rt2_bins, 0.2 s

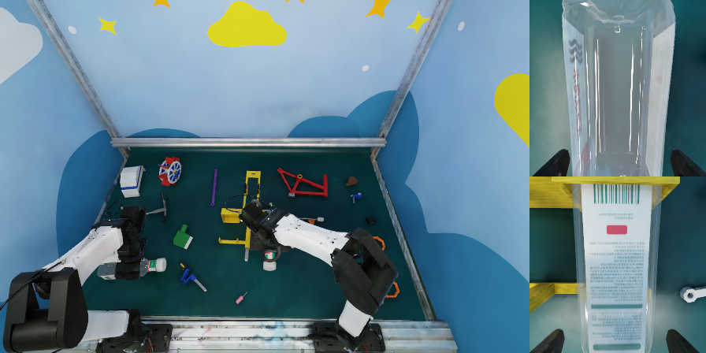R 263 -86 60, 27 -3 -96, -5 -100 2, 79. L 198 362 41, -3 26 -96, 99 10 0, 79. Camera -99 -61 871, 63 -1 -78, -1 -100 0

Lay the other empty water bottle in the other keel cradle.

0 128 128 128 128 128 128 28 128 128 128 128 128 128 31
